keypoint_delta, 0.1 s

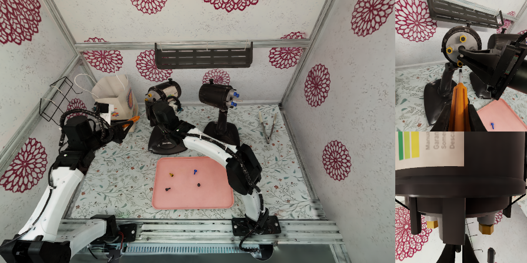R -226 554 574, -60 12 79, -12 96 -23, 7. L -290 559 479, 54 27 80, 84 -25 -48, 19. Camera 894, -2 79 61, 100 3 0

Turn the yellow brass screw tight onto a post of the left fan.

R502500501499507498501493502 L505497506479493517520503486
